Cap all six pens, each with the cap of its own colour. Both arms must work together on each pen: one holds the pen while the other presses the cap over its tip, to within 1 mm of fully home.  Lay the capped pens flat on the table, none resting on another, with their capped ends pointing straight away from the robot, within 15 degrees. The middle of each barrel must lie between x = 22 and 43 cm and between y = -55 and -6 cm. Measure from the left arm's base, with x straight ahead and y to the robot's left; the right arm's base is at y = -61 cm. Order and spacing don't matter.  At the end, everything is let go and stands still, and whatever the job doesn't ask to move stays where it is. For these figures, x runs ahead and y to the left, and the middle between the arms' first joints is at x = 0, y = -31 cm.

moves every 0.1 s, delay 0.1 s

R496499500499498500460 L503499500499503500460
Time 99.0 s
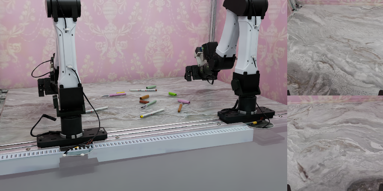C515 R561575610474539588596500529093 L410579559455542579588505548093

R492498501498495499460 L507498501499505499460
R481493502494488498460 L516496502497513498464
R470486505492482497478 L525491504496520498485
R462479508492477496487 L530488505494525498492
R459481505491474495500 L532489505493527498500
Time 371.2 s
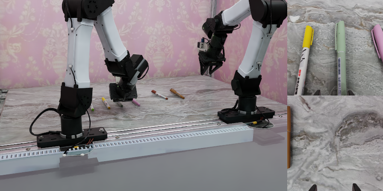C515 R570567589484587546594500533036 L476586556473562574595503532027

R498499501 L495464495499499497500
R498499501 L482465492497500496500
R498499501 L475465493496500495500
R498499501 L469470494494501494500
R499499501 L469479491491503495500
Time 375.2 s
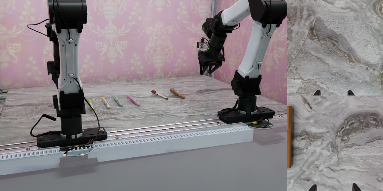C515 R569567590483588545594500535036 L424569539483589542594502533027

L501491507504501500500
L501495504
L501496503
L500496503
L501496503
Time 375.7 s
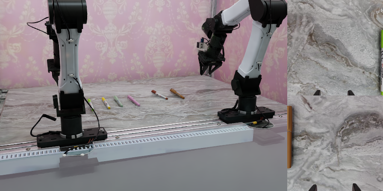C515 R569567590483588545594500535036 L424568541484588544594501533027

L501496503
L500496503
L500496503
L500496503
L500496503
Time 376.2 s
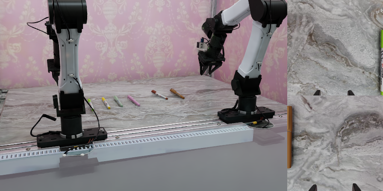C515 R569567590483588545594500535036 L424568541484588544594501533027

L500496503
L500496503
L500496503
L500496502
L500497502
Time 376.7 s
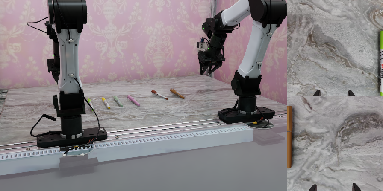C515 R569567590483588545594500535036 L424567541484588545595500533027

L500497501
L500497501
L500498501
L500498501
L500498501
done
